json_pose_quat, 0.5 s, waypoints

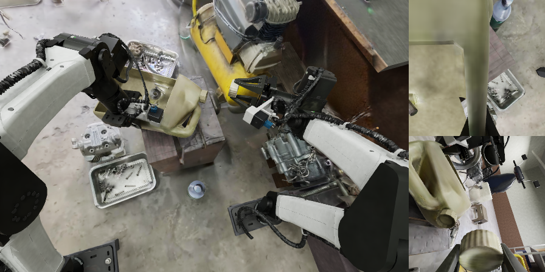R 332 -232 514, 57 81 -13, 37 -11 92, 44. L 333 45 406, -23 -27 -94, -84 54 5, 8. Camera 88 -22 928, 30 -20 -93, -25 -96 13
{"right": {"position": [0.332, -0.232, 0.514], "rotation": [0.079, 0.355, 0.663, 0.654], "gripper": 0.044}, "left": {"position": [0.333, 0.045, 0.406], "rotation": [0.168, 0.478, -0.860, 0.062], "gripper": 0.008}}

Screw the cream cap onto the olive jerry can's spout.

{"right": {"position": [0.323, -0.228, 0.493], "rotation": [0.085, 0.346, 0.667, 0.654], "gripper": 0.000}, "left": {"position": [0.342, 0.041, 0.425], "rotation": [0.178, 0.446, -0.871, 0.107], "gripper": 0.000}}
